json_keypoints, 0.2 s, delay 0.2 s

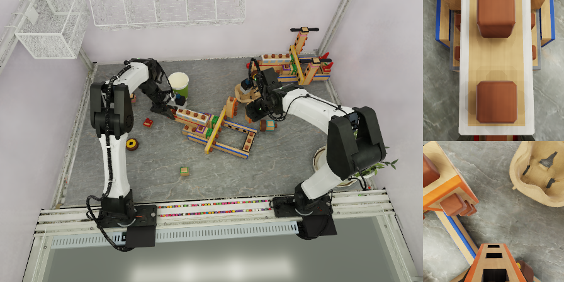R 348 -163 101, 41 23 -88, 52 -85 2, 31. L 393 145 52, -22 -46 -86, -91 42 1, 31. Camera -163 7 844, 47 -1 -88, -6 -100 -2
{"right": {"points": [299.4, -190.9, 206.9, 335.0, -141.6, 100.4, 361.6, -185.3, 101.3]}, "left": {"points": [420.0, 200.9, 154.5, 369.9, 156.1, 51.8, 416.5, 134.6, 51.3]}}

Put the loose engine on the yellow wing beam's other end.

{"right": {"points": [261.4, -154.3, 216.0, 298.1, -108.1, 111.1, 311.8, -122.7, 111.3]}, "left": {"points": [420.2, 201.0, 154.6, 384.3, 149.7, 51.7, 402.5, 141.4, 51.5]}}
